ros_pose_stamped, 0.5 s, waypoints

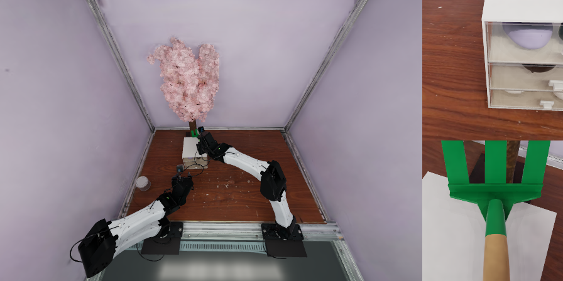R 422 117 205, 73 35 -58, 42 -91 -1, 17. L 255 222 125, 90 11 -42, 11 -99 -2, 54. Camera -116 50 876, 64 2 -77, 1 -100 -1
right_pose: {position: {x: 0.4220, y: 0.1172, z: 0.2052}, orientation: {x: -0.868, y: -0.191, z: -0.446, w: 0.103}}
right_gripper: {position: 0.0171}
left_pose: {position: {x: 0.2550, y: 0.2218, z: 0.1253}, orientation: {x: -0.842, y: -0.042, z: -0.536, w: 0.039}}
left_gripper: {position: 0.0541}

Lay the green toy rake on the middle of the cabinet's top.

right_pose: {position: {x: 0.4175, y: 0.1471, z: 0.1792}, orientation: {x: -0.874, y: -0.180, z: -0.443, w: 0.090}}
right_gripper: {position: 0.0022}
left_pose: {position: {x: 0.2542, y: 0.2230, z: 0.1256}, orientation: {x: -0.838, y: -0.050, z: -0.541, w: 0.038}}
